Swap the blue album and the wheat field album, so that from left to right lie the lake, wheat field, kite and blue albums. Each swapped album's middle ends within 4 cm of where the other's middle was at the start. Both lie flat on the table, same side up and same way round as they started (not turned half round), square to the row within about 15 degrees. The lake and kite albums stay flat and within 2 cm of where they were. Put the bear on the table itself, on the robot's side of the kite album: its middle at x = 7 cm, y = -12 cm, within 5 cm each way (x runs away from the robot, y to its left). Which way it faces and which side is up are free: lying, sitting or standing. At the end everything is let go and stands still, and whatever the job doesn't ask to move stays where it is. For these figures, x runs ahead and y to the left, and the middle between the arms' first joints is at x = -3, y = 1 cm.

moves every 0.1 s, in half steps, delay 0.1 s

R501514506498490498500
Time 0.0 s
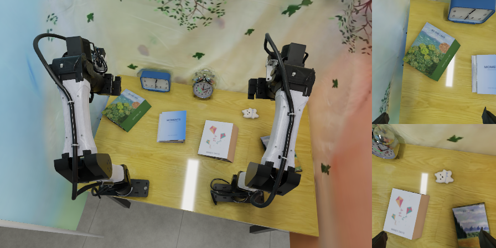C561 R567661370503587548600500495092 L430664375502589545600500496092

R503528512494480495500
R504546520491466491500
R505552531491456491500
R507558531491450489500
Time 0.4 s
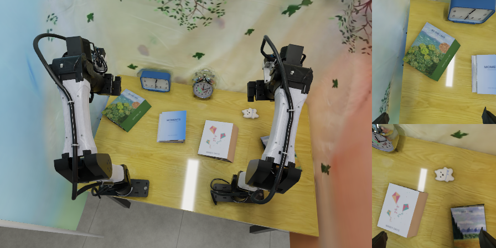C561 R568666371501590544600497504092 L430664375502589545600500496092

R505558533493448489500
R503556530493446489500
R503556530493446489500
R505558531493444489495
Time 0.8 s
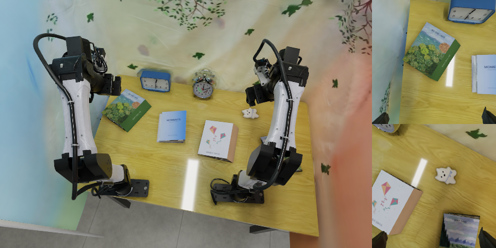C561 R569678376496593536595492531092 L430664375502589545600500496092

R505558531491444491495
R505558531491444491500
R507560533493444491500
R507560531493446489500
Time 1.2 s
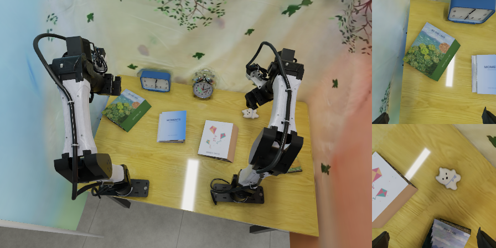C561 R571688381492596527583491555087 L430664375502589545600500496092

R505560529493446491500
R505560529493446489500
R507562531491444489500
R509562529491444487500
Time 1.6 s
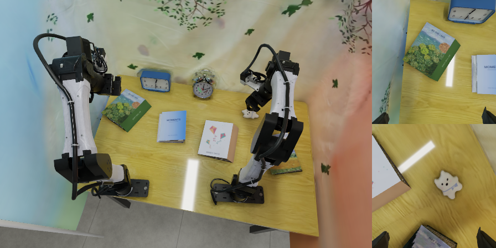C561 R572697384491598520569492572087 L430664375502589545600500496092

R509562533491444487500
R508556537493444487495
R508552539493444487495
R510548543497444486500
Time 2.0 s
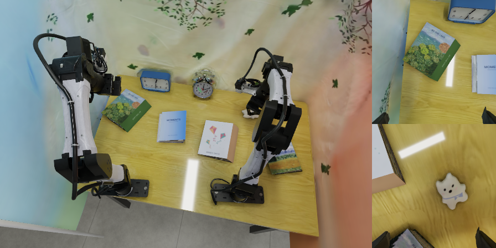C561 R574711387491599506545499589083 L430664375502589545600500496092

R510542543499446486500
R509526535501458490500
R509522535501464490500
R509518535503468490500
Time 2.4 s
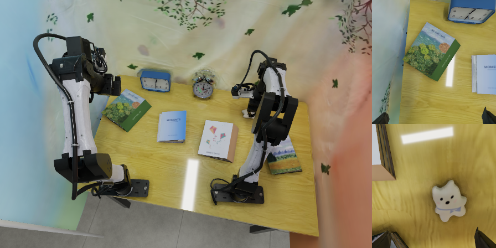C561 R575718390494600501527501596083 L430664375502589545600500496092

R507518535503470492500
R505518531501474494500
R505508529503480494500
R503506526505482494500
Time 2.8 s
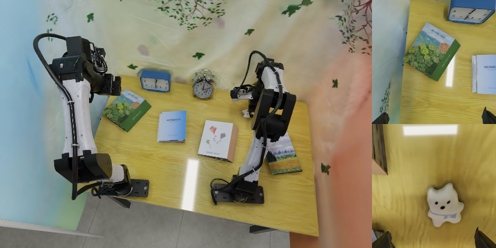C561 R575722392497600498515503599083 L430664375502589545600500496092

R503506526505482494500
R503508528505482494500
R503512528502482496500
R501508526502484496500
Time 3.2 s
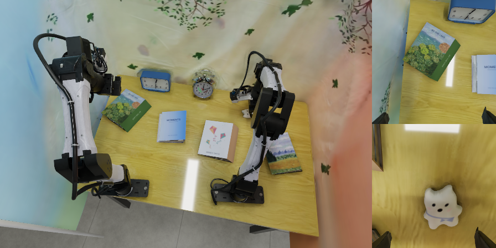C561 R576724393499600496507504600083 L430664375502589545600500496092

R502502524504488496500
R500498522506492499500
R500496522506494499500
R500496520506496499500
